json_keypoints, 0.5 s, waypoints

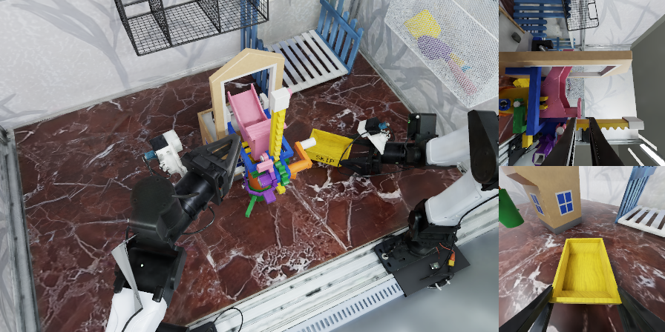R 276 -274 49, 64 67 -38, 72 -69 -2, 78. L 223 67 348, 53 -85 2, -2 1 100, 19. Camera -105 181 857, 47 -21 -86, -40 -92 0
{"right": {"points": [199.8, -353.8, 95.1, 240.8, -239.5, 49.8, 311.4, -307.6, 48.2]}, "left": {"points": [159.8, 168.8, 345.4, 222.6, 67.0, 367.0, 223.3, 66.6, 328.1]}}

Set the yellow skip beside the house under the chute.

{"right": {"points": [200.6, -353.8, 101.4, 256.9, -252.8, 58.4, 298.3, -291.7, 58.8]}, "left": {"points": [159.3, 168.6, 345.5, 222.7, 67.1, 367.1, 223.4, 66.8, 327.7]}}
